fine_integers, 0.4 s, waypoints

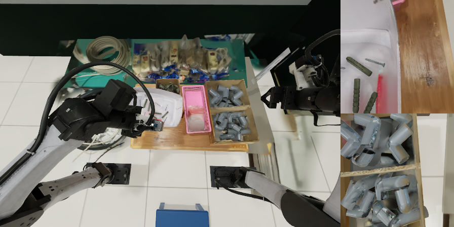R 275 -356 315, 47 1 -88, -1 -100 -1, 92. L 197 91 243, 14 -49 -86, -96 15 -24, 3. Camera 59 -1 724, 35 2 -94, 3 -100 -1
27482,-35613,31478,-30372,167,-7533,9180,19692,9063,24280,17913,-22172,7152,284

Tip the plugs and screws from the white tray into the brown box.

27489,-35615,31489,-30371,167,-7543,9180,26738,9831,24602,18806,-26034,6496,192
